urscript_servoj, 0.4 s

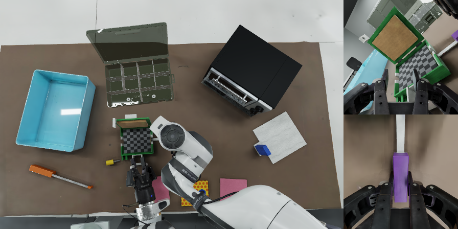R joints 20 24 21 -109 -14 131 -43, 475 2 15, 0 -3 -100, 100 6 0, 22. L joints -18 1 -52 -156 95 102 -108, 383 149 82, 95 24 -18, 3 -67 -75, 45. Camera 458 19 877, 14 -1 -99, -1 -100 1
servoj([0.3500, 0.4155, 0.3711, -1.8994, -0.2435, 2.2821, -0.7585]) # right
rq_move(190) # right
servoj([-0.3155, 0.0178, -0.8994, -2.7181, 1.6666, 1.7873, -1.8881]) # left
rq_move(123) # left

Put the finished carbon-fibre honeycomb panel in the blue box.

servoj([0.1312, 0.3539, 0.5415, -2.0405, 0.1230, 2.5291, -1.0665]) # right
rq_move(255) # right
rq_move(125) # left
